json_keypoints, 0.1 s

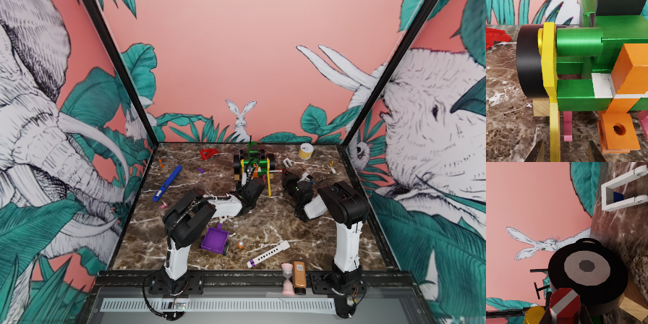R 467 -150 90, 96 27 -9, -9 0 -100, 18. L 412 43 90, 88 5 -47, 4 -100 -2, 33. Camera -118 71 880, 63 -2 -77, 0 -100 2
{"right": {"points": [352.2, -182.0, 101.3, 469.1, -150.1, 109.3, 465.7, -150.3, 71.7]}, "left": {"points": [306.5, 36.9, 146.1, 413.5, 16.1, 89.4, 411.2, 69.1, 90.3]}}

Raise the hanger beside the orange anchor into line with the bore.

{"right": {"points": [352.1, -173.5, 99.8, 468.3, -142.1, 99.4, 466.5, -142.2, 79.4]}, "left": {"points": [304.4, 47.9, 151.2, 408.8, 26.5, 90.2, 406.5, 78.8, 90.4]}}
